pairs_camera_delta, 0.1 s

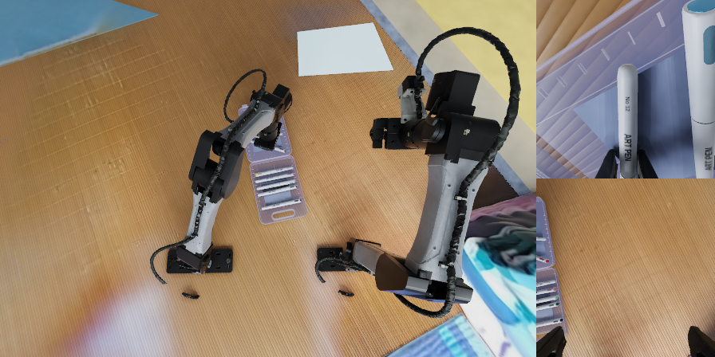R 294 -107 640, 0 -18 98, 100 -2 -1, 93. L 0 -114 941, 0 33 94, 31 -90 32, 18. Camera 878, 0 -30 -95

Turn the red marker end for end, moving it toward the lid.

R: position x=+0 y=+0 z=+0 | L: position x=+1 y=-7 z=-15 rotation rx=+2.8 ry=+1.2 rz=-0.4 grip=+9
